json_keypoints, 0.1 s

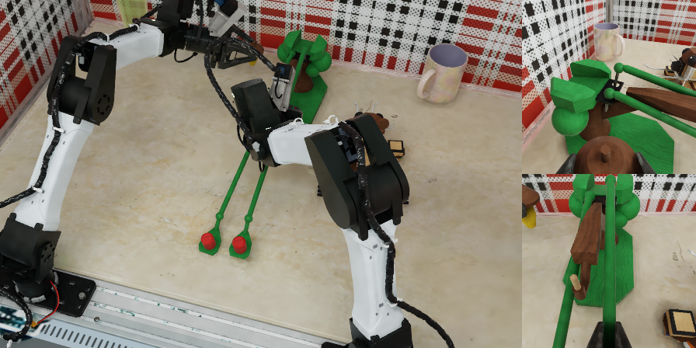R 441 -33 121, 89 -2 -45, -3 -100 0, 10. L 589 78 137, 29 -92 -27, -95 -31 1, 45. Camera -397 -216 952, 62 17 -77, 27 -96 0
{"right": {"points": [333.7, -30.0, 174.8, 441.3, -17.8, 120.9, 440.6, -47.3, 120.8]}, "left": {"points": [554.1, 188.3, 169.4, 558.3, 68.2, 137.6, 619.9, 88.0, 136.8]}}

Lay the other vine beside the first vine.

{"right": {"points": [334.6, -30.0, 171.1, 441.9, -22.3, 117.1, 441.5, -42.3, 117.1]}, "left": {"points": [554.1, 188.3, 169.2, 579.6, 75.1, 137.1, 598.6, 81.2, 136.9]}}
